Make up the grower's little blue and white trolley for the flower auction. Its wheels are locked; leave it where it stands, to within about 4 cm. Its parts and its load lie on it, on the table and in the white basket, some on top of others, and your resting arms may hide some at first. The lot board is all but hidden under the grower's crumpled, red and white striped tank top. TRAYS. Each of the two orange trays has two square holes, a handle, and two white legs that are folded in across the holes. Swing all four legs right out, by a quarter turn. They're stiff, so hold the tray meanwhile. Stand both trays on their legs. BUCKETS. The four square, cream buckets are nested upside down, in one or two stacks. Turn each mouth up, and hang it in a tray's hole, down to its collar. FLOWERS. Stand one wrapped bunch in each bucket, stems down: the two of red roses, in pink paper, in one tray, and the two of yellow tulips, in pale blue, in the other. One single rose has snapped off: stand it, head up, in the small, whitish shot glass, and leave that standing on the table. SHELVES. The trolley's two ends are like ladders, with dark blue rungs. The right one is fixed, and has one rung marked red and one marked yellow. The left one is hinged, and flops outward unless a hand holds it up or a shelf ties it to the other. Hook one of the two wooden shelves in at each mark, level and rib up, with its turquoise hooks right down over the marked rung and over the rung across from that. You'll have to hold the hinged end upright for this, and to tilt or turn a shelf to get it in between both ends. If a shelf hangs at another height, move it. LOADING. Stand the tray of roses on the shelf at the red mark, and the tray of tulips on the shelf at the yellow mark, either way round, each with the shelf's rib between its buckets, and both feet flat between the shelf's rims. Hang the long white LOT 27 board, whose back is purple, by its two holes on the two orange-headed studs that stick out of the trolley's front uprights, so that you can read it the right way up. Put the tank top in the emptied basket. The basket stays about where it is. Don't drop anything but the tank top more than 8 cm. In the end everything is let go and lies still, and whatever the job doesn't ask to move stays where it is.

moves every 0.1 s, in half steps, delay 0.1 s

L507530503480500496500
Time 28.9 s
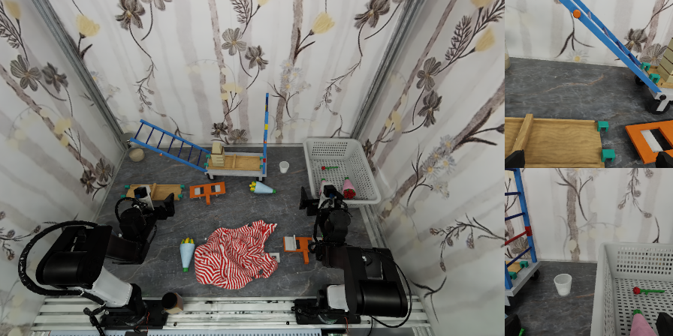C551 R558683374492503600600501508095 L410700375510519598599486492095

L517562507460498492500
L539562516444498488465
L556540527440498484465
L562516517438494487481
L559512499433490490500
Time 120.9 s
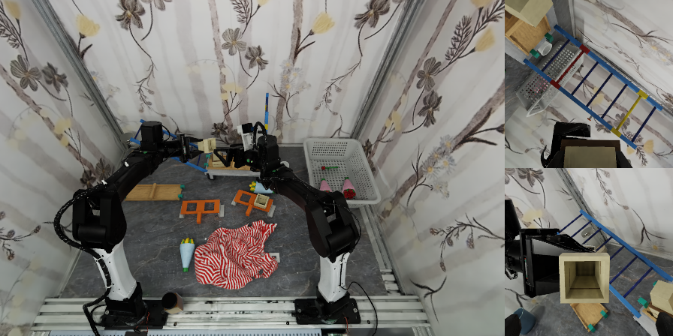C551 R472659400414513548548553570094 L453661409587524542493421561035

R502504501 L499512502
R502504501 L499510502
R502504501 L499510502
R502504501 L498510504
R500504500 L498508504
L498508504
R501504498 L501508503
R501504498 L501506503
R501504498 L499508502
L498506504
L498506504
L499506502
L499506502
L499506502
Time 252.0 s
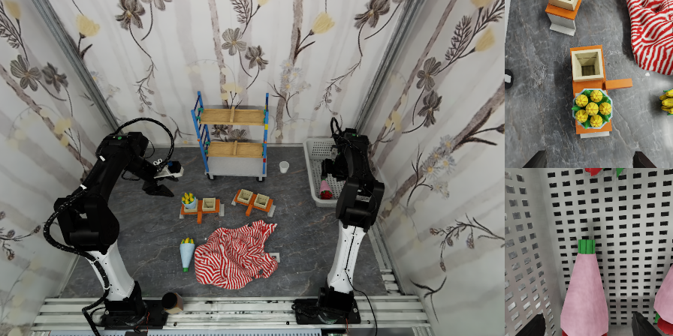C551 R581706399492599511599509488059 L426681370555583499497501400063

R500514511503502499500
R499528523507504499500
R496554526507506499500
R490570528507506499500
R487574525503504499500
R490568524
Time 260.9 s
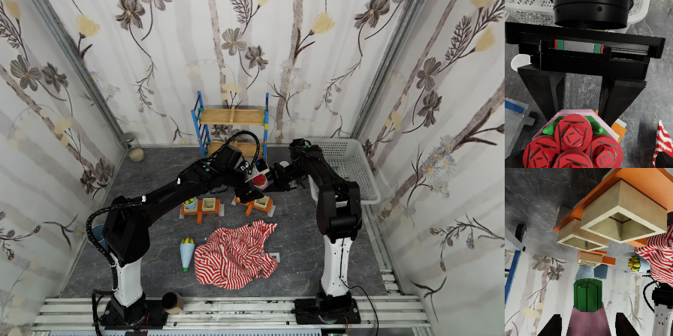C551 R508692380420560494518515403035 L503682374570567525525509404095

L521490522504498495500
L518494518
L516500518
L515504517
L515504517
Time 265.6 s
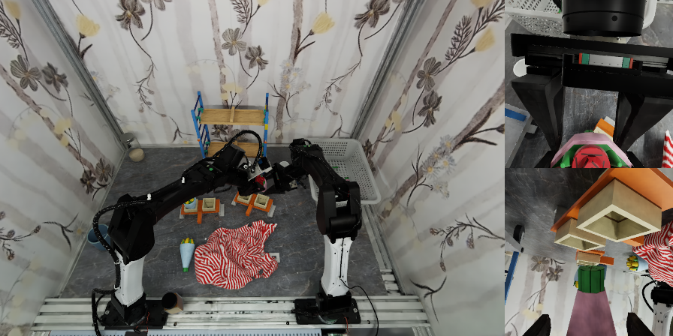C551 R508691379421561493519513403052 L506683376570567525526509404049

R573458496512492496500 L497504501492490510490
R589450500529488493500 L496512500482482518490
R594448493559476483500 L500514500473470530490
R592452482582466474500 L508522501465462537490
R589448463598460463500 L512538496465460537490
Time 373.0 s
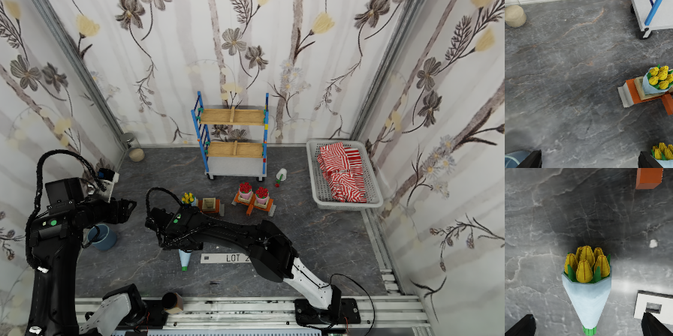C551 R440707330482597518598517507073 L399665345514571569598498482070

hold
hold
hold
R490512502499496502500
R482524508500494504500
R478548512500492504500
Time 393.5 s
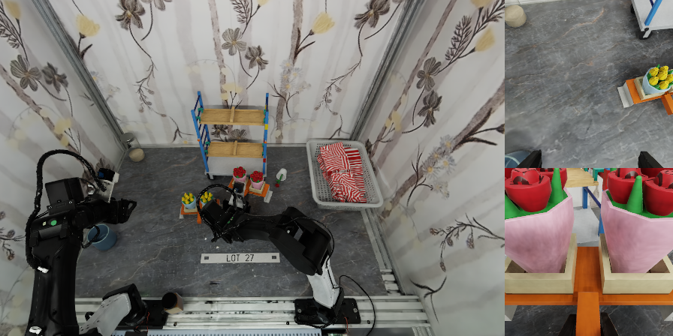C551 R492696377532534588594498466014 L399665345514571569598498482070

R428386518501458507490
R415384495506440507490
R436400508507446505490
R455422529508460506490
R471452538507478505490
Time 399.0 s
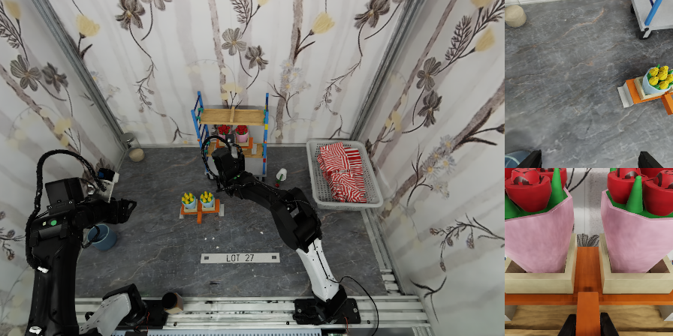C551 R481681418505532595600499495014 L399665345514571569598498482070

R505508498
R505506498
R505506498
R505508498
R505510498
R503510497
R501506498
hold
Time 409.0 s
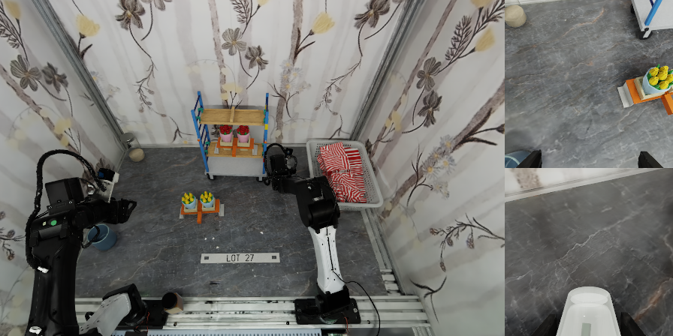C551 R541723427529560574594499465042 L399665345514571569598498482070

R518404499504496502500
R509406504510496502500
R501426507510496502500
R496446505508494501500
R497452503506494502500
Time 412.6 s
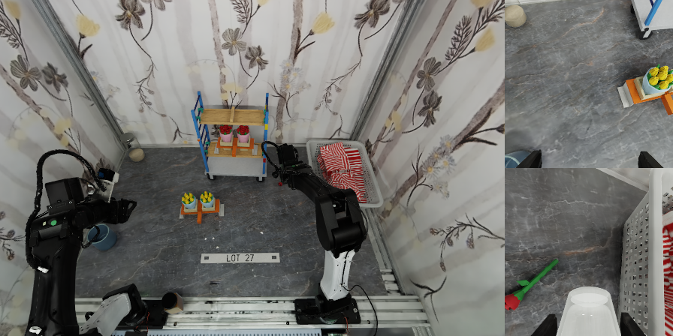C551 R545699404530574561588455511042 L399665345514571569598498482070

R524470337430426434500
R519478370431424437500
R516486405432422439500
R508506449431420443500
R502512484432418446500
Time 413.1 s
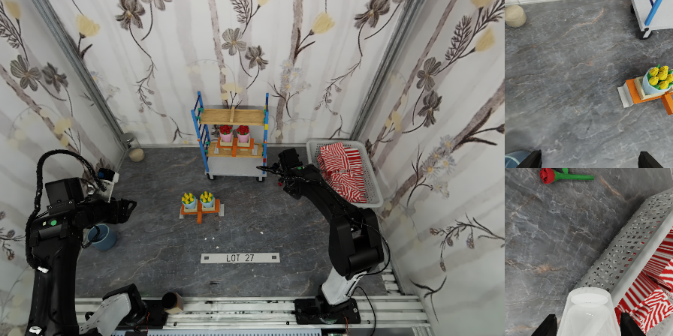C551 R548693383534582546553443563042 L399665345514571569598498482070

R498522504430418449500
R500536500425416452500
R502538494421416454500
R504536491422416459500
R504536495426418465500
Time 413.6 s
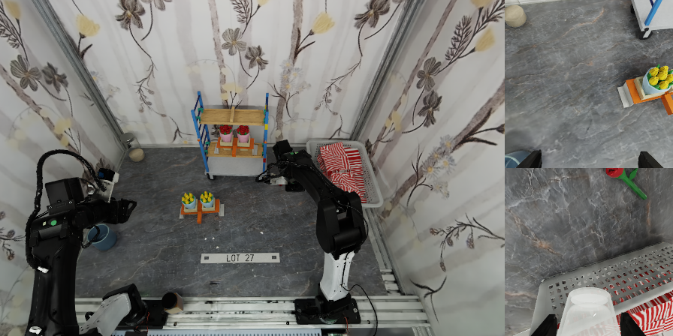C551 R545696389538587533500465594042 L399665345514571569598498482070

R503542497431422469500
R504562495446440478500
R502580494461458484500
R504590486472474490500
R505598483479486493500
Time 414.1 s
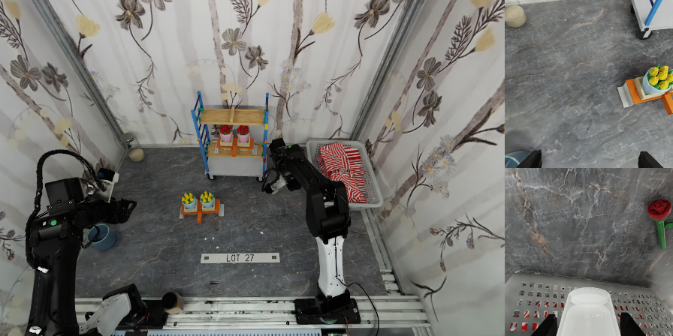C551 R544704394540588525463491592042 L399665345514571569598498482070

R505594476481492494500
R506582474483494495500
R505562476484496496500
R506550474484496496500
R507538473483498495500
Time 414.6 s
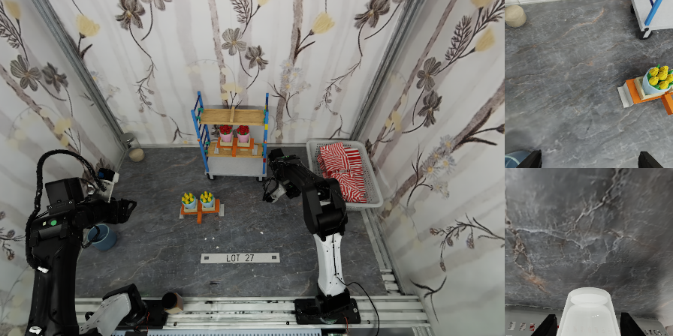C551 R544717393540589523459495591042 L399665345514571569598498482070

R507534468481498494500
R507530468481498494500
R507526468483498495500
R507524468483498495500
R507524468483498495500
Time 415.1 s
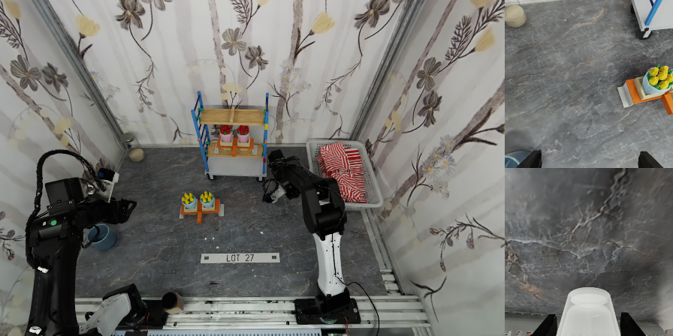C551 R544719394540589523459495591042 L399665345514571569598498482070

R507522466483498495500
R507522468483498495500
R506516474484498496500
R502508484490498498500
R501502492
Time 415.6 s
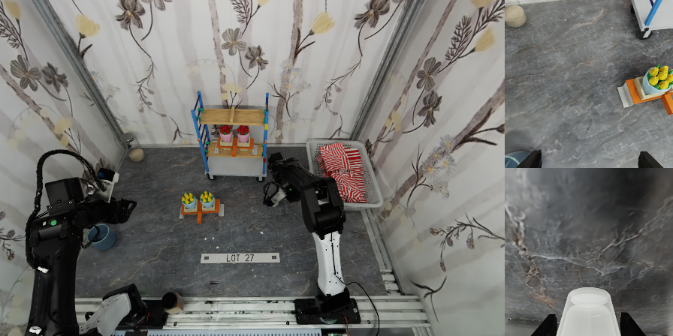C551 R545722390542589518458501591042 L399665345514571569598498482070

R500500494
R500500494
R500500494
R500500494
R500500494
R500500494
R500500494
R500500494
R500500494
R500500496
R500498494
R500498494
R500498496497500501524
R500498496497500501524
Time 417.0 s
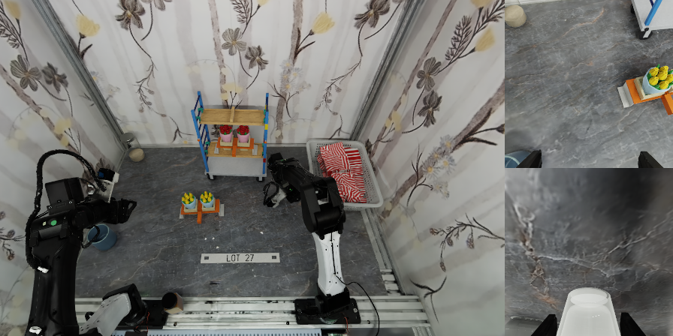C551 R545722389542589517458503591046 L399665345514571569598498482070

R499494497500500500516
R498488506504502500500
R490466502505502498500
R482446497505504498500
R469418507515510500500
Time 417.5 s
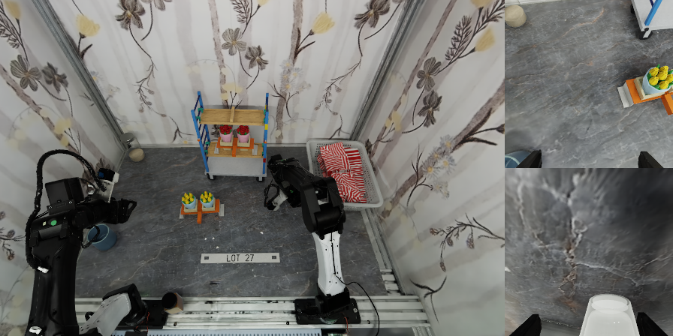C551 R546722385543590510458510590065 L399665345514571569598498482070

R456396517528516501500
R457402521553540503474
R465414522572564504474
R475430518586582507486
R481448514593592510500
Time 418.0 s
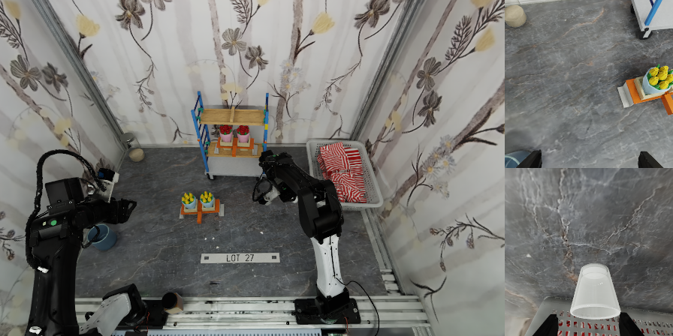C551 R538711384545588516473497596040 L399665345514571569598498482070

R484456513600594515500
R482454516606596520500
R479448519612594527500
R478442521616594533500
R476446527619592541500
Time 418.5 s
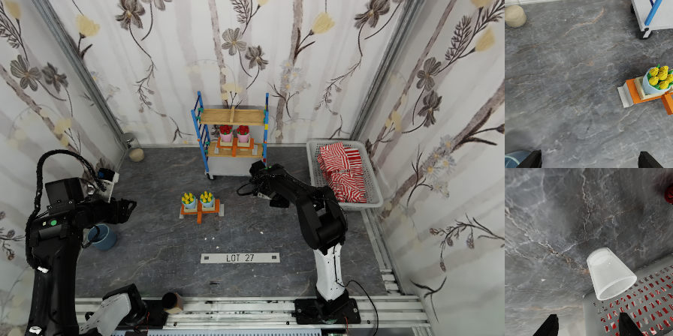C551 R536709378553580528522455587040 L399665345514571569598498482070

R473450534622590544500
R465462553624588551500
R459470567624584556500
R453476576624582560500
R452486575624580562500
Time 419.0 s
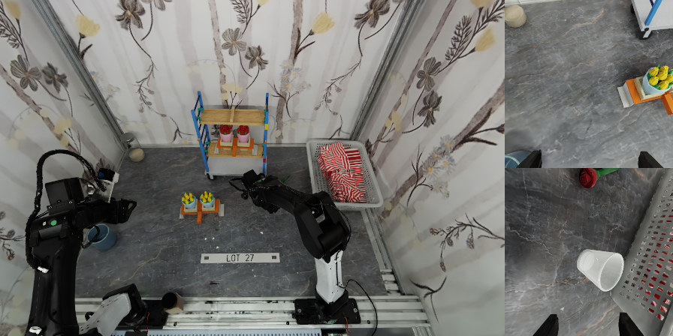C551 R532707378556570544564430531040 L399665345514571569598498482070

R452498569618576564500
R452502563618574566500
R457496558613568566500
R456490553611562567500
R461488553603554564500
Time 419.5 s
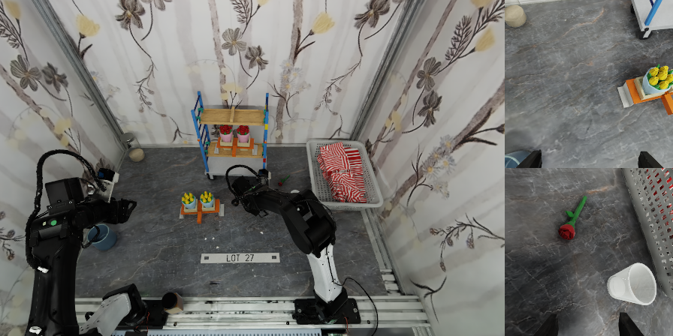C551 R524713385556560557582454467040 L399665345514571569598498482070

R467490553598548562500
R489498563576536547500
R511504567556526532500
R517498557540518519500
R523490544530514510500
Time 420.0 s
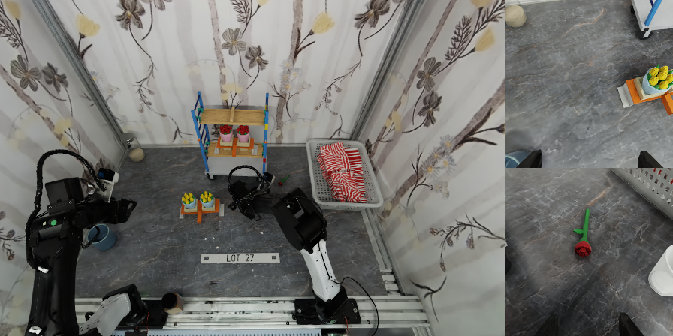C551 R522719390555553564580489441040 L399665345514571569598498482070

R510482532527510507500
R501478524524506505500
R497476523524506505500
R495478522522506505500
R496476520522506505500
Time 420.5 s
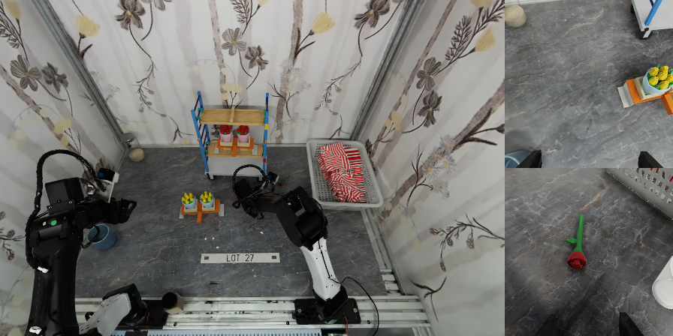C551 R524720393556552564578492438040 L399665345514571569598498482070

R496476520522506505500
R496478520520506504500
R496482516518504503500
R495488513514504504500
R496492509509502504500
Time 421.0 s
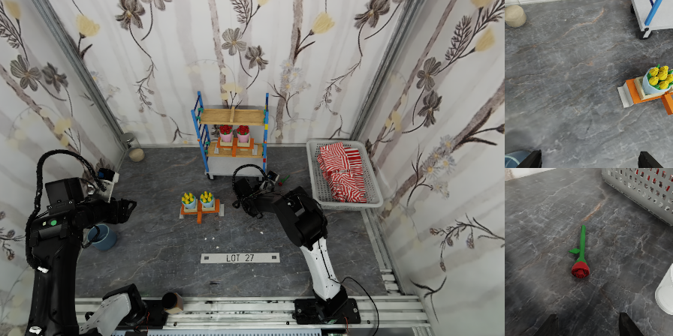C551 R524718395557548567577497436040 L399665345514571569598498482070

R498498504
hold
hold
hold
hold
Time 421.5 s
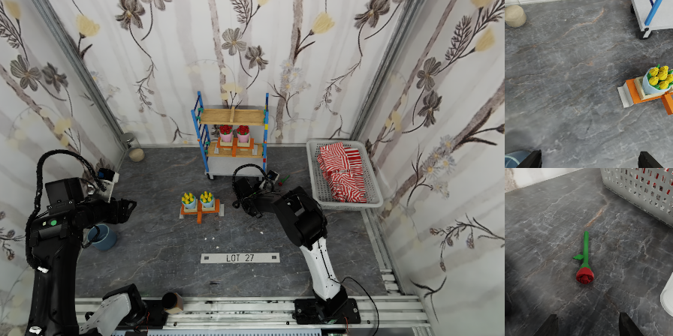C551 R524717395557546568577500436040 L399665345514571569598498482070

R504504512
R508506527501498503500
R519514547
R529518562
R528522563
R519520558500496504500
R508516549500494504500
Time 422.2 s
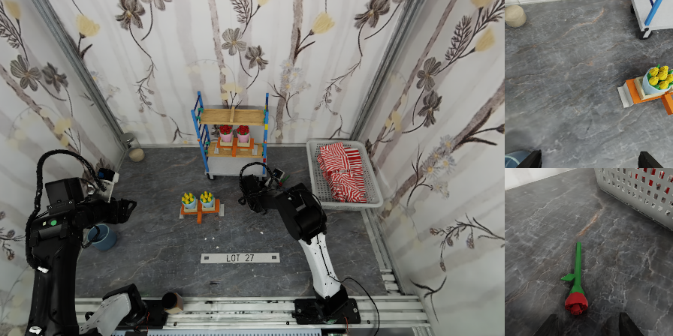C551 R531722402560546566574499433040 L399665345514571569598498482070

R501512539498492504500
R498508532498492504500
R496504524498492504500
R492500520500494504500
R489498517500494506500
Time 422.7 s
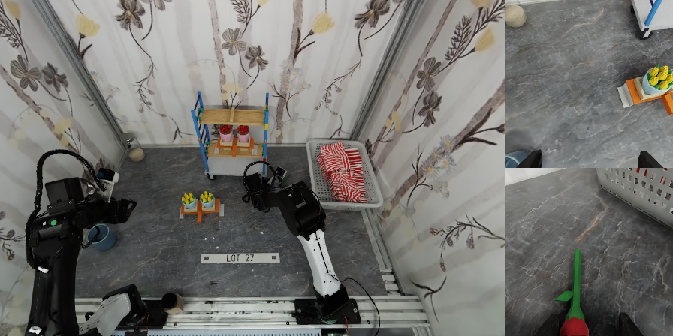C551 R534725406560545566574498433040 L399665345514571569598498482070

R489498515500494506500
R489498515498494506500
R489498515498494506500
R490498513498494504500
R495502507
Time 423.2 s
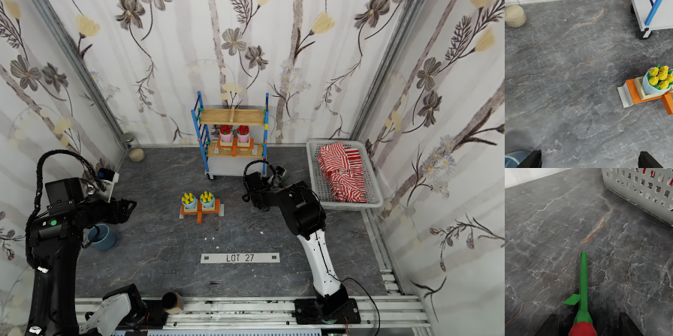C551 R533724407558546567575500434040 L399665345514571569598498482070

R497504501
hold
hold
hold
hold
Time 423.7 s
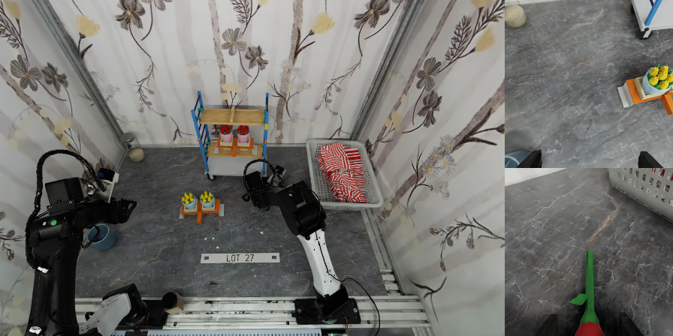C551 R532724408557547567577499436040 L399665345514571569598498482070

hold
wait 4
R503500499500502500469
R503500499500502500469
R503500497498502499483
R504500495496502498492
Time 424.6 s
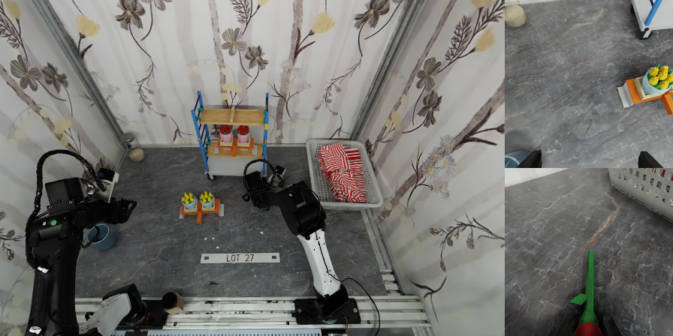C551 R532724408557547567577500436018 L399665345514571569598498482070

R505480489493502495492
R503460482492500494492
R504426465481494488490
R501392451472488484490
R513360417451472473490
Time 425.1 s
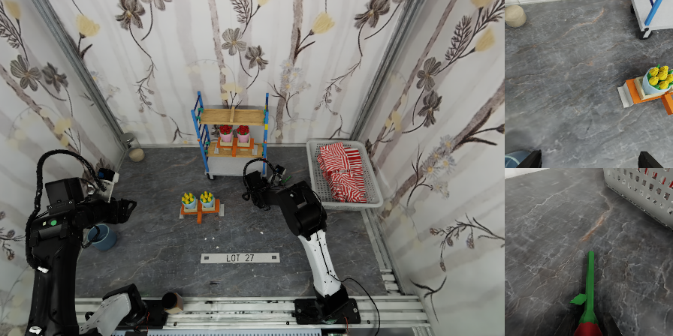C551 R534722405559549564576492436018 L399665345514571569598498482070

R522350384430454460490
R535364354415442454490
R544390336407436448490
R538432366408434451490
R527464399410432452490
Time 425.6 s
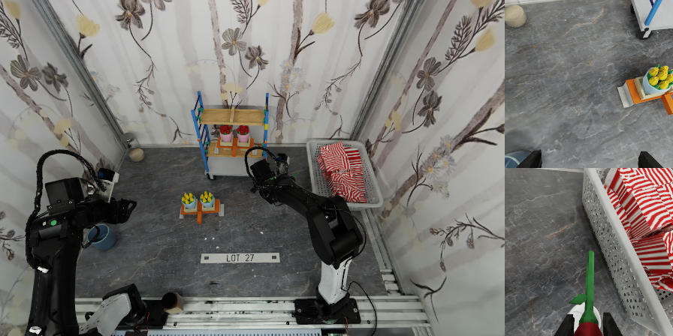C551 R540693387555559559583457465018 L399665345514571569598498482070

R513492447410430456490
R505502483410426461490
R501494507416426467490
R500502511415422469490
R499512502415418471490
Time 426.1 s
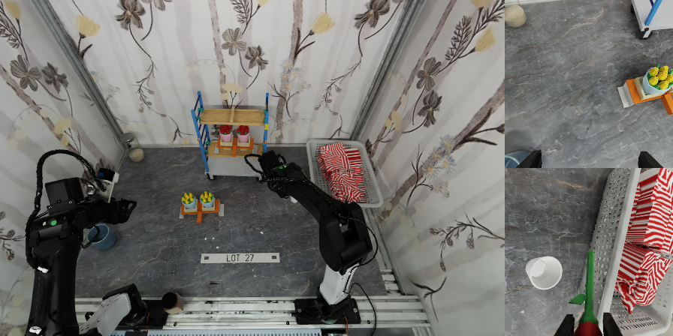C551 R542688383550573547571435525018 L399665345514571569598498482070

R499512497415416476490
R501508492419414482490
R502504490422412485490
R502506484420406489490
R501506481421402493490
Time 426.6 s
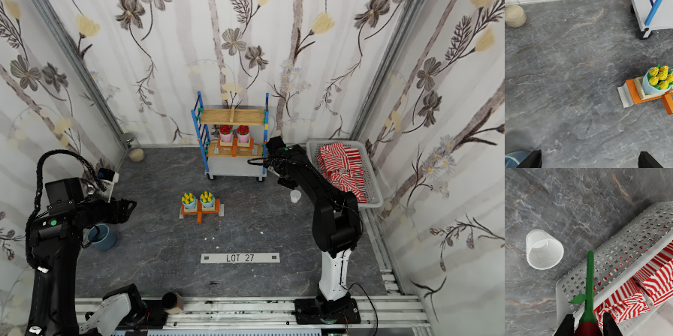C551 R544689389542584533538451578018 L399665345514571569598498482070

R502508479420396499490
R503506473422392505490
R504504476429392510490
R501504477436394513490
R498518480452412512490
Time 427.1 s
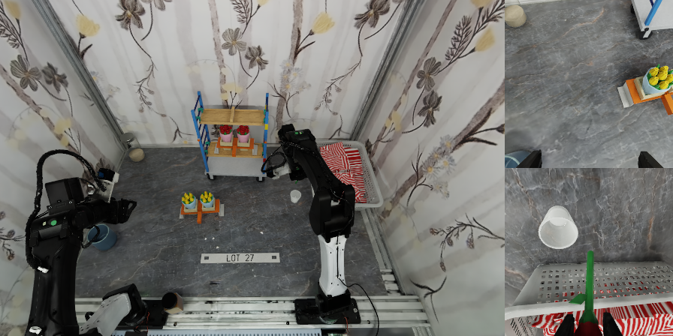C551 R546690393529594519486485598018 L399665345514571569598498482070

R494534478463432511490
R491536470473456508490
R491534468478474506490
R493524471482486506490
R493514475487492505490
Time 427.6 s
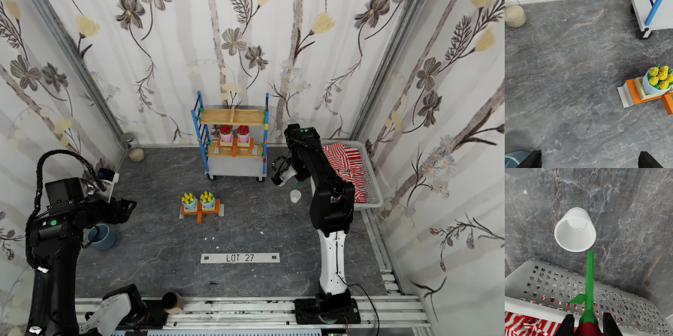C551 R547694393521597512456499590018 L399665345514571569598498482070

R494508478490494504490
R494508478490496504490
R495506476488496504490
R495506476488496504490
R497506477488496502490
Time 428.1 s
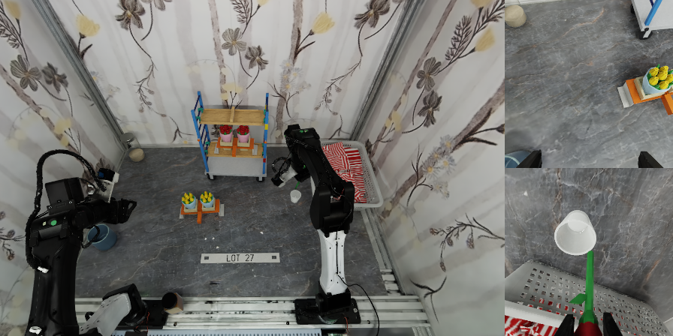C551 R547695392520597511455499589018 L399665345514571569598498482070

R497504481490498502490
R497504486493500501490
R499502491
R500500496
hold
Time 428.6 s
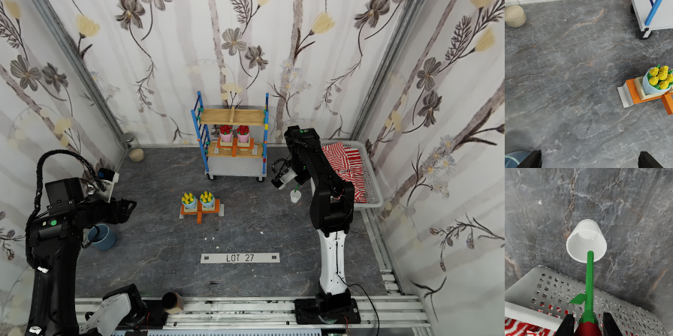C551 R546695390519598507454502589018 L399665345514571569598498482070

hold
hold
hold
R500506506504500500490
R500512511506500500490
R500522511506500500490
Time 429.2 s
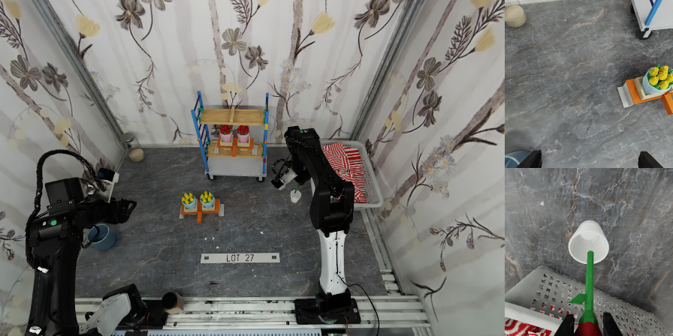C551 R546696389519598506454504589018 L399665345514571569598498482070

R498524514511500500490
R497528512513500501490
R497530512513500501490
R495518513514500502490
R493506517516500502490
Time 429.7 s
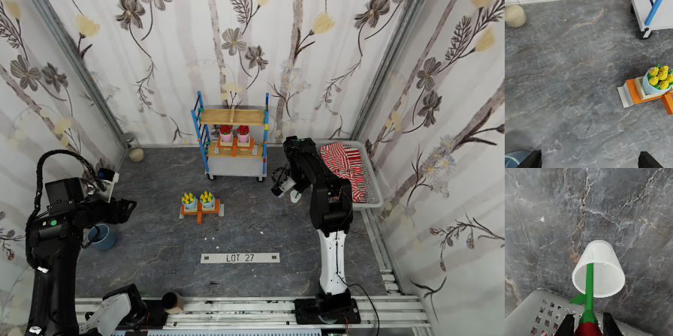C551 R547707387520598502454508588018 L399665345514571569598498482070

R494496515514500502490
R495500513510500502490
R495500513510500502490
R496500514510500502490
R495500513508500501490
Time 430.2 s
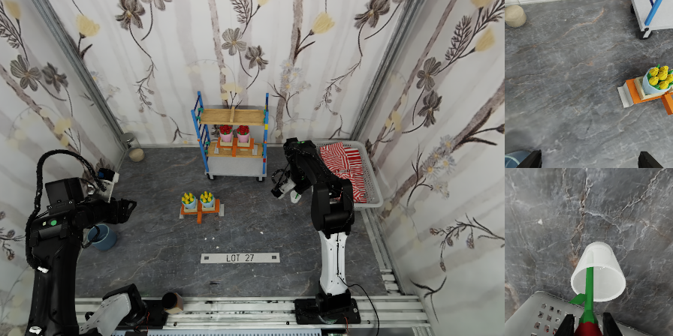C551 R547708387520598504454506589018 L399665345514571569598498482070

R495500513508500501490
R495500513508500501490
R496500514508500501490
R496500514508500501490
R496500514508500501490
R495498511508500501490
R495498511508500501490
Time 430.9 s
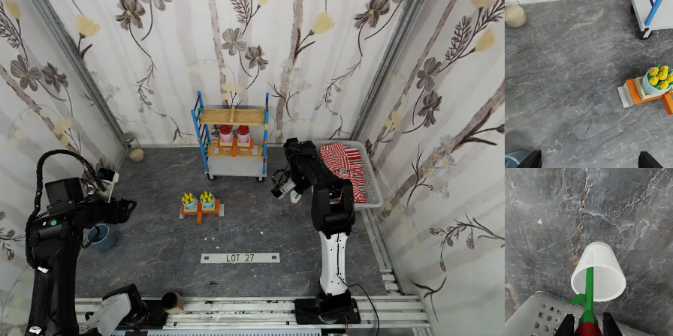C551 R547708387519598504454505589018 L399665345514571569598498482070

R496496509508500501490
R499494508506500500490
R499494508506500500514
R499494508506500500511
R497494507506500500524
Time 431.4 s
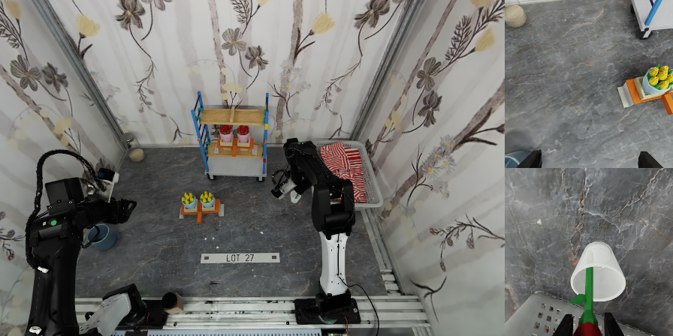C551 R547708387519598505454505589024 L399665345514571569598498482070

R498492506506500500515
R498490506504500500509
R498488504
R498486504
R500486504
